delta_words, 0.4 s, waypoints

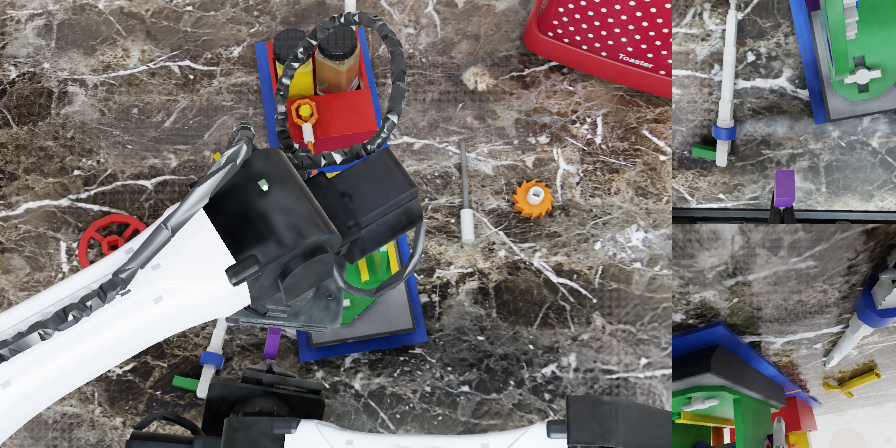R -74 757 132, -5 79 62, -98 -16 13, 4. L -56 672 185, -9 99 10, 99 9 -8, 37. Camera 853, -1 93 36, 100 1 0

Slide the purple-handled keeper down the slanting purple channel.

R right 4 up 11 away 4 tipaway 5 ccw 6 tipright 4 close 4 L left 3 down 1 near 22 tipnear 1 ccw 4 tipleft 1 open 1
